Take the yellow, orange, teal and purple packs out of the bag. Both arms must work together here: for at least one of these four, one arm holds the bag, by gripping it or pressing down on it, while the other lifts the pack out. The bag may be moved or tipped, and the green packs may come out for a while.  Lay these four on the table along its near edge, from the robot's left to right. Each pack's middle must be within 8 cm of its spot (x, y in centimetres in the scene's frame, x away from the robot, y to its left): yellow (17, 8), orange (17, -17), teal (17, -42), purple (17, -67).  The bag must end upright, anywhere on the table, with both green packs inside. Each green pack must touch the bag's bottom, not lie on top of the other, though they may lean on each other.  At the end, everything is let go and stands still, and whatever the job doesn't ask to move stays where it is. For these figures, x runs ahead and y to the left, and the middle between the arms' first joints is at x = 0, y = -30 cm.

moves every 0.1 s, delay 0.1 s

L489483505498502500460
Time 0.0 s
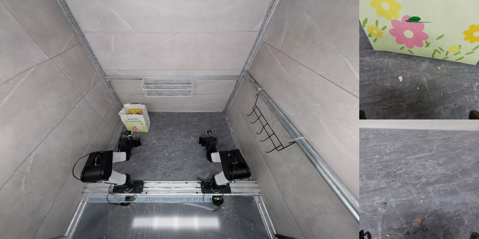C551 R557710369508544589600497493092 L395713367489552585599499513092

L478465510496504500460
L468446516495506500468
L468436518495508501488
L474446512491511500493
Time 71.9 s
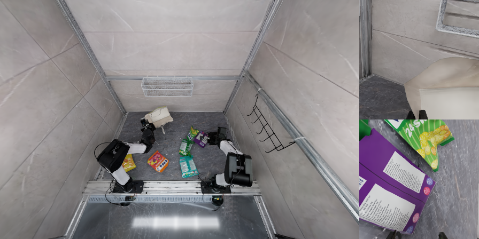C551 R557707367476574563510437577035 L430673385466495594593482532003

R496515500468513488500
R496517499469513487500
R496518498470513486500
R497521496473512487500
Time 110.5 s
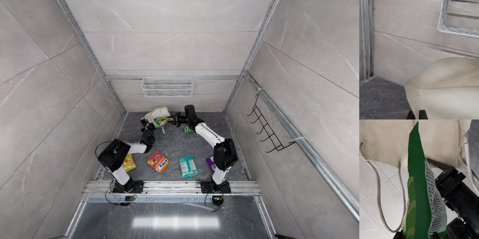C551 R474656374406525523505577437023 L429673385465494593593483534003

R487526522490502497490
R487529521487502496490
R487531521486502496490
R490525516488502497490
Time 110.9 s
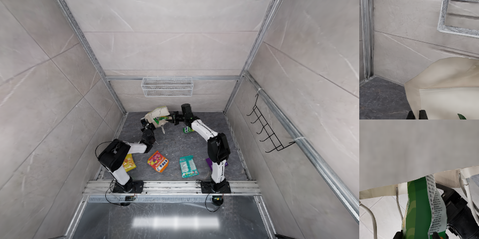C551 R470664383407530523506572431023 L429673385465494593593483534003

R492520510490502497490
R496512502493501498521
R497504499495500500521
R498501497497500500519
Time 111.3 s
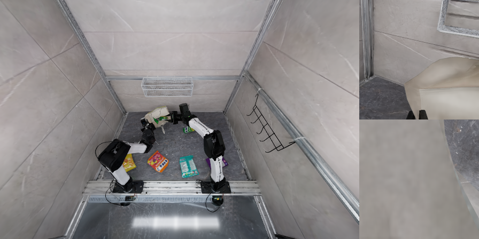C551 R468669388409534523506567426033 L429673385465494593593484534003

R498503496497500500500
R498504496497500500500
R498505496497499500500
R499505496497499500500
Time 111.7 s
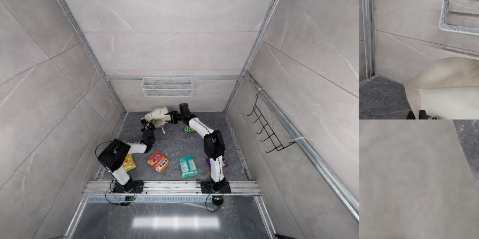C551 R468669388409533523505566425043 L429673385464494593592485535003

R510498489
R520493484
R527488480
R524481482
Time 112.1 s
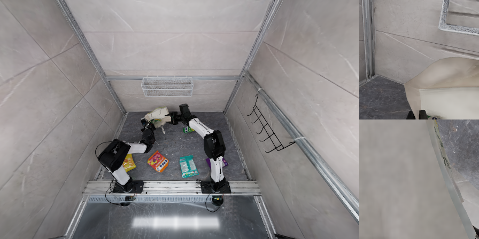C551 R470671386409535522506563423043 L429673385464494593592485535003

R523475484503499501500
R520480484503498501500
R519487483
R519489485
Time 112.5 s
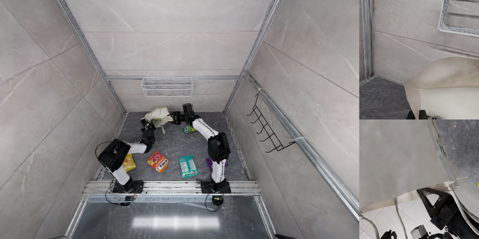C551 R475665383409534523505564424043 L429673385464494593593484534003

R517490487
R515490487
R514490487
R514490487
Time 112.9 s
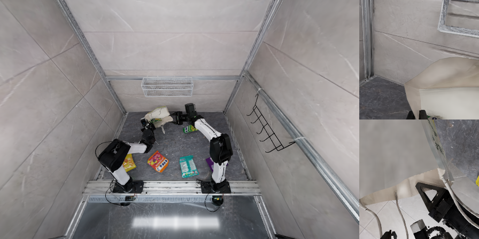C551 R478664382409534523505564423043 L429673385464494593593484534003

R514490487
R512491488
R510493489
R508494491
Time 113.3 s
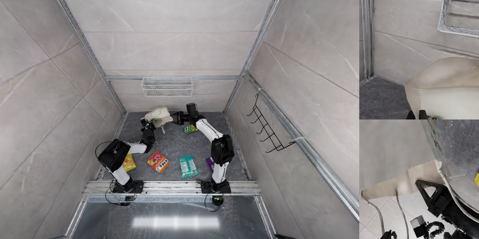C551 R480663380409534523505564423043 L429673385464494593593484534003

R507495491
R507495492
R507495492
R506494493
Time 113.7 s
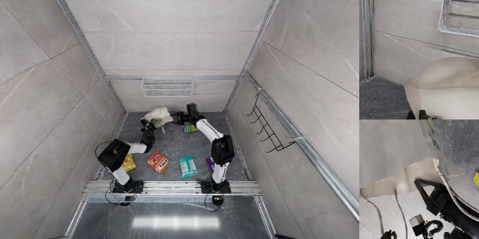C551 R481663380409535522506564423043 L429673385464494593593484534003

R503495495
R501498497
hold
R500503500
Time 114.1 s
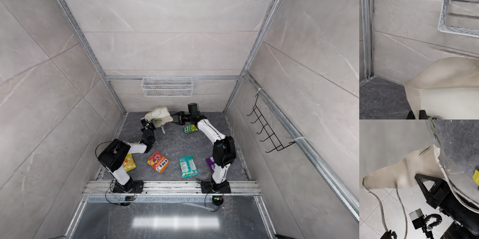C551 R482661378408534522506565425043 L429673385464494593593484534003

R500502501
R499501501
R499501501
R499501501
R500501501
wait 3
R513507498503502495540 L488498502500498502498
R527514495507504490540 L476495504499496504497
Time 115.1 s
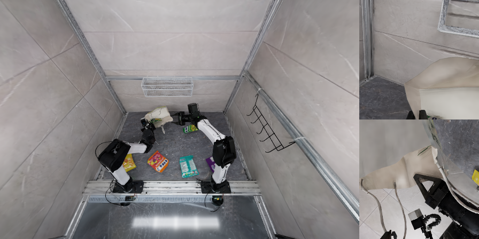C551 R482661378408534521507565424052 L429673385464494593593484534003

R531515494508505488526 L474494504499496505497
R536513494511507485505 L465492505498495507498
R537513494514508482500 L462494505496495509497
R529513496511506485500 L473498504496497508498
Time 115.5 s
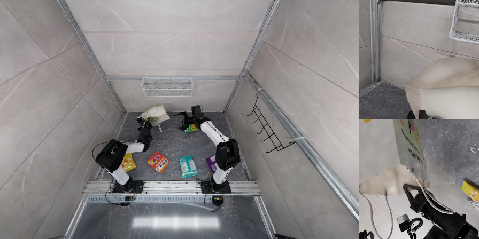C551 R491666375413542527511568428087 L421670387460492591591485538003

R528516498511507483500 L471500505494496509498
R527519501511508480500 L469500506493496509498
R529523500510510477500 L475501505494497508497
R530521501511511475500 L483501503495498506497
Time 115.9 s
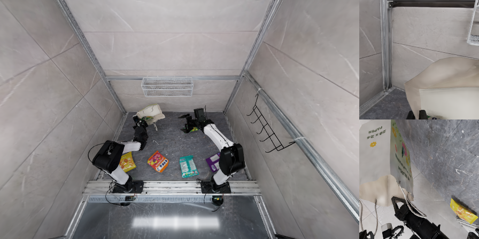C551 R499670373422552536518573434087 L411668388456491589590491543003

R528520502511511474500 L497502502497501504497
R526521502510512473500 L502503502497502503497
R522521503509512473500 L502503502497501503497
R520521503508512472500 L500503501497500503498
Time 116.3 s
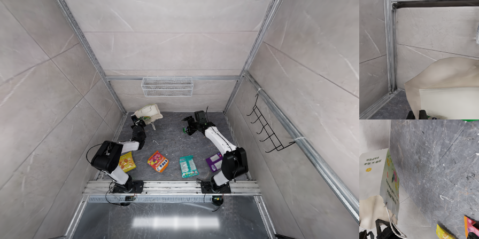C551 R507676373440564548528573438087 L409668389456491589590493544003

R520520505507513472500 L500503501498500502498
R520519505507513472500
R520519506507514472500
R520521506506514471500
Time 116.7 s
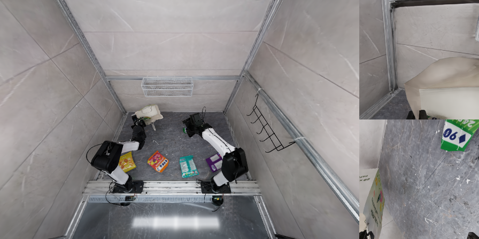C551 R510681373460573556540569439087 L409668389456492590590496543003

R519523507505514470500
R519527509503515470500
R518528510502515469500
R516523511503515470500
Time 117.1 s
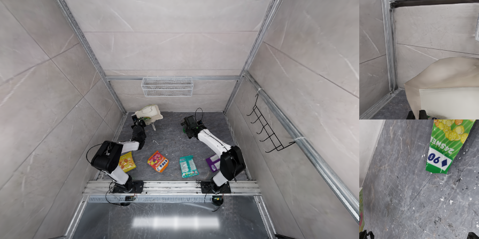C551 R513687373484578561550559437087 L409668389456492590590496543003

R514516513504515470500
R512514513505515471500
R511517514504515470500
R511520512503514470500
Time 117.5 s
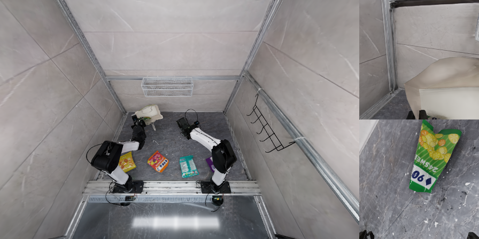C551 R514694376510578562558546433087 L409668389456492590590496543003

R509521513502514469500
R508521512502513468500
R504523513501512468500
R502525512500511468500
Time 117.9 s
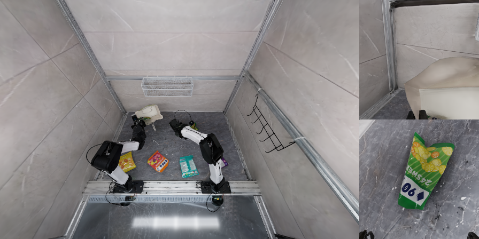C551 R512702381534574559562530427087 L409668389456492590590496543003

R505517507500509474500
R506514505500508476500
R506510503500506478500
R502509507501505480500
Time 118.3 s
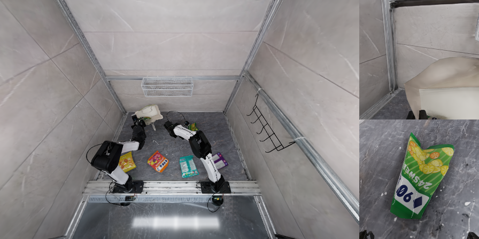C551 R510709385550568554561516423087 L409668389456492590590496543003

R502512503499504480500
R504511500499503481500
R506507498499502483500
R506504497500502484500
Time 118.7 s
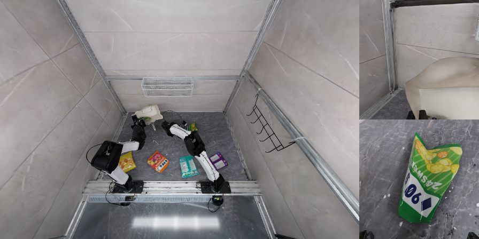C551 R507713388557564551560510421087 L409668389456492590590496543003

R505503498500502485500
R503505500500501485500
R504507498500501485500
R505507497499501485500
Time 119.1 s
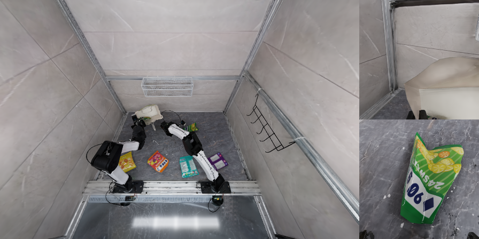C551 R506714389561562550559507420087 L409668389456492590590496543003

R506504497500501486500
R507501496500500487500
R508500495501500488500
R507499495501499489500
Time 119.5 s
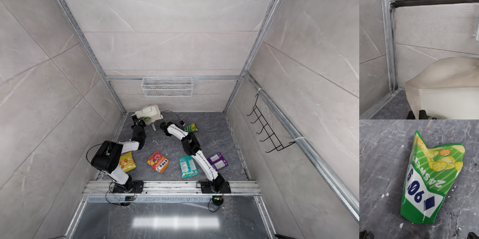C551 R506716390563561548559504419087 L409668389456492590590496543003

R506499496502499489500
R506500496501499489500
R506500496501500490500
R506502497500500492500
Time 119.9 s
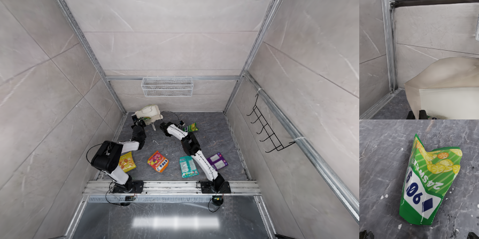C551 R506715389565558549559502419087 L409668389456492590590496543003

R504500500501500495500
R502496502
R500495502
R499497501
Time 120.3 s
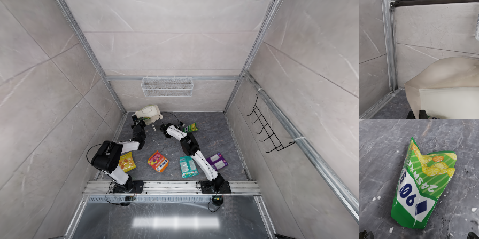C551 R508716388569554549559498419087 L409668389456492590590496543003

R499497501
R499498501
R499498501
R499498501
R499498501
R499498501
R499498501
R499498501
R499498501
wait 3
R508505506500502502500
R517510511499504502500
R523516515498505502500
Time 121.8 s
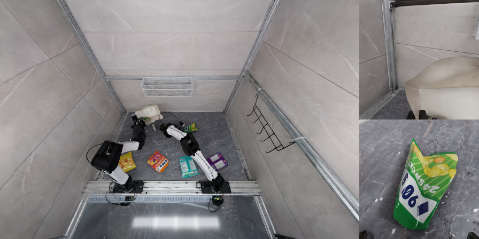C551 R508716389568553550559500419087 L409668389456492590590496543003

R529521516497505501500
R529526515497503501500
R526530513496501500500
R517523510497499501500
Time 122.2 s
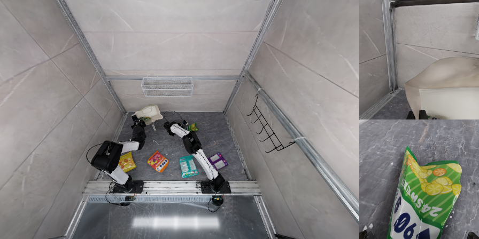C551 R516720394571554546555500416087 L409668389456492590590496543003

R510513511
R504507507499499503495
R501502503499499503495
R501499501499499502490
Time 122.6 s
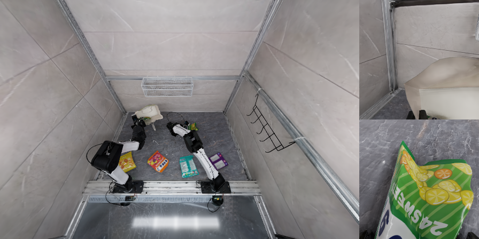C551 R520725397571554546555499416084 L409668389456492590590496543003

R501499500499500502490
R502499499498500502490
R502499499498500502490
R502499499499500502490
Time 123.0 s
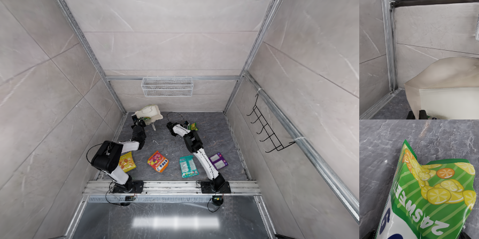C551 R520726397570554546555499417070 L409668389456492590590496543003

R502498499499500501490
R501498500500500500490
R500499501500500500490
R500499500501500500490
